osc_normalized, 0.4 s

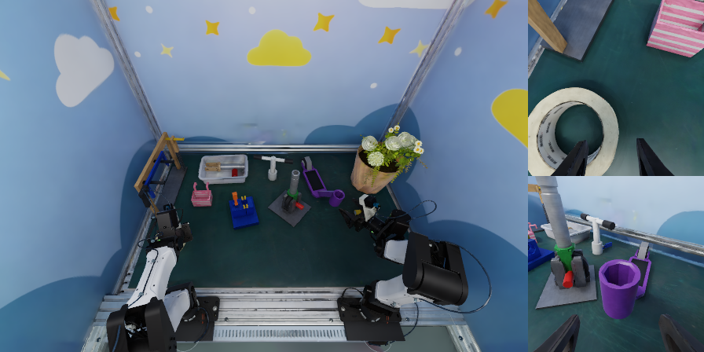R 331 -283 137, 80 58 -14, 59 -81 4, 70. L 249 382 78, 58 24 -78, 38 -93 0, 46. Camera -142 54 870, 65 0 -76, 0 -100 0

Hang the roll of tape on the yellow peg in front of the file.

[0.000, 0.000, 0.000, 0.000, 0.000, 0.000, -0.49, -0.010, 0.022, -0.030, -0.001, 0.008, -0.004, 0.00]
